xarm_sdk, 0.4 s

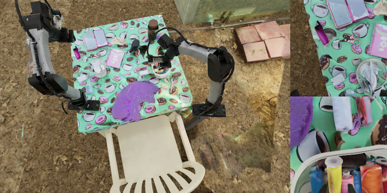R 254 -76 87, -4 35 -94, 99 14 1, 24. L 276 446 301, 45 -1 -89, 2 -100 2, 93. Camera -308 -5 997, 36 1 -93, 4 -100 0
right.set_servo_cartesian([254.3, -76.5, 87.1, 179.1, -20.7, 98.6])
right.set_gripper_position(216)
left.set_servo_cartesian([275.6, 445.7, 301.0, 179.0, -26.6, 1.5])
left.set_gripper_position(850)

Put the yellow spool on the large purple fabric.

right.set_servo_cartesian([251.1, -71.1, 61.1, 180.6, -19.3, 98.5])
right.set_gripper_position(220)
left.set_servo_cartesian([275.5, 445.7, 301.0, 179.0, -26.6, 1.5])
